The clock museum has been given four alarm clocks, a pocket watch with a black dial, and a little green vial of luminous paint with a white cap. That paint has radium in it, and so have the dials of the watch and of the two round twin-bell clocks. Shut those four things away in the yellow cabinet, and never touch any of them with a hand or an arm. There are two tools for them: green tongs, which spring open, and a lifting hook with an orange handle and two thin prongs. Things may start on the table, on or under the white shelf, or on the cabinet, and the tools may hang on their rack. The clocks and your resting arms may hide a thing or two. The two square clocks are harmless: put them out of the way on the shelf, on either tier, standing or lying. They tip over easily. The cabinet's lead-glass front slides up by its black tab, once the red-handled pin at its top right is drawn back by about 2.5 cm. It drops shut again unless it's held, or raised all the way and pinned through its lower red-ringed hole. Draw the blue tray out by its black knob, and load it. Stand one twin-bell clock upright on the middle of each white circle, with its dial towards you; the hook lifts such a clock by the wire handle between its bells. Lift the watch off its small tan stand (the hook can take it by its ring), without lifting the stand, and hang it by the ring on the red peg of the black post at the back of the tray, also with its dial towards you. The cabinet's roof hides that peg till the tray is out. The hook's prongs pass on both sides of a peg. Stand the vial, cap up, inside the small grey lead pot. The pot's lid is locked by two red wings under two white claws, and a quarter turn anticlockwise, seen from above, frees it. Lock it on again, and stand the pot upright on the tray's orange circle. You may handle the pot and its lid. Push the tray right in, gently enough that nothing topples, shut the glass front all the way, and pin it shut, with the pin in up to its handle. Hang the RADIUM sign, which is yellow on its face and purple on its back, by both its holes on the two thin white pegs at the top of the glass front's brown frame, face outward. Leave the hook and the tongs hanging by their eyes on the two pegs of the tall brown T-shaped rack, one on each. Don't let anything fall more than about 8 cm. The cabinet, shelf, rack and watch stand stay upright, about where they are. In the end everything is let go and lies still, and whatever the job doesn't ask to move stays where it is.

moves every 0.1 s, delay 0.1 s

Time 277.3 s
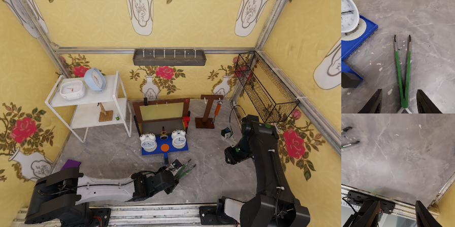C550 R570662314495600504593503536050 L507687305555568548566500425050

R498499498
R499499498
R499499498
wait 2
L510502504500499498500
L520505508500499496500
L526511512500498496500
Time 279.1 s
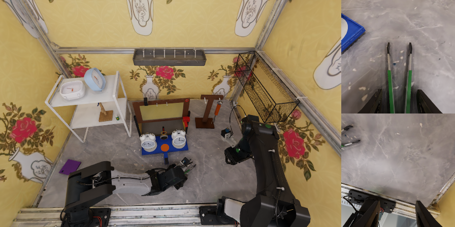C550 R570662313495600504593504536050 L519698312554568548567500425050

hold
L498501499
L498501499
L497502499
L497501499
L497501499
L497502499
L497502499
L497501499
L497502499
L497502499
L497502499
L497502499500499501494
L497502499500499501494
L497502499500499501488
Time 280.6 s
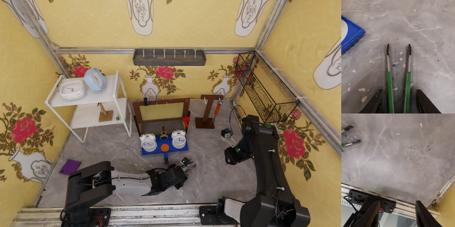C550 R570662313494600504593504536050 L519697312555568549567499425047

L497502499500499501488
L497502499500499501488
L497502499500499501488
L497502500500499501488
L497501500500499501491
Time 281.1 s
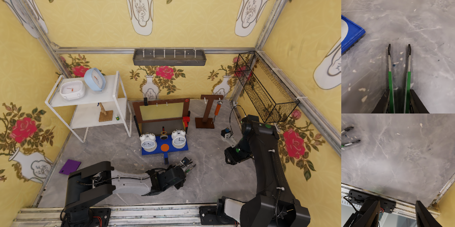C550 R570662313494600504593504536050 L519697312555568549567500425026

L497501500
L497501500
L497501500
L497501500
L497501500
L497502500
L497501500
L498501500
L498501500
L498501500
L498501500
L498501500
L498501499
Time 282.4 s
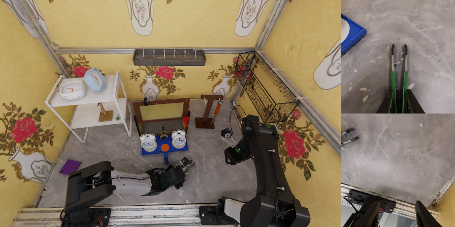C550 R570662313494600504593504536050 L519697312555568549567500426021

L498501499
L498501499
L498501499
L498501499
L494486498499500502500
L490471497498500504500
L469461498500491505500
L455453501502483502500
L445449503504479500500
L439453501503479500500
